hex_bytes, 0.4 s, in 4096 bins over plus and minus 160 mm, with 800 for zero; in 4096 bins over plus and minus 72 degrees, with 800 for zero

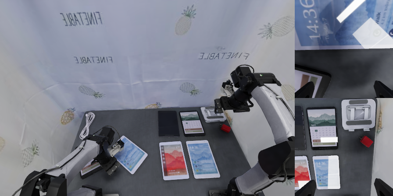R 367 564 416, 0 98 22, 100 0 3, 91. L -227 770 231, -1 100 -5, 78 -2 -63, 92. Camera 812, -2 74 67, 100 3 0

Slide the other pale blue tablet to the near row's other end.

8008008008008008000008957FD8B47EF7FD7F0000
